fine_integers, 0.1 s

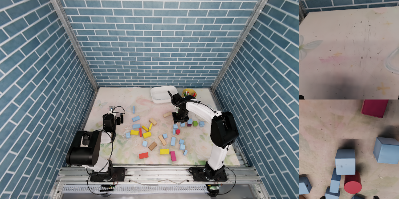R 316 -151 95, 0 1 -100, 9 -100 -1, 47. L 381 320 97, 91 13 -40, 9 -99 -11, 94. Camera -122 62 884, 64 -1 -77, 0 -100 1
31625,-15061,9478,-31317,-1472,32,4712,38096,32042,9712,-25158,-280,-16308,9420

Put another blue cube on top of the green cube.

31806,-14736,8634,-31451,-1370,65,4814,38099,32056,9722,-25150,-286,-16309,9420
